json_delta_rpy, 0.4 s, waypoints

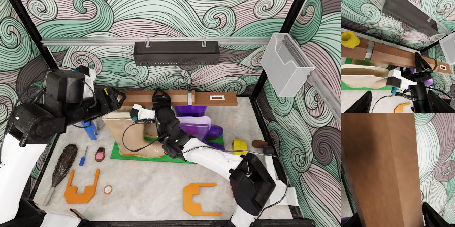R 420 -1 339, 98 18 5, -3 -7 100, 74. L 298 130 445, 75 -39 -53, -6 -85 53, 78. Camera -127 -56 888, 64 1 -77, 0 -100 -1

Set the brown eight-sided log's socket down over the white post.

{"right": {"position": {"x": 0.8, "y": 9.4, "z": -12.1}, "rotation": {"roll": -4.2, "pitch": 1.8, "yaw": 0.4}, "grip": 0.78}, "left": {"position": {"x": 0.1, "y": 0.1, "z": 0.0}}}
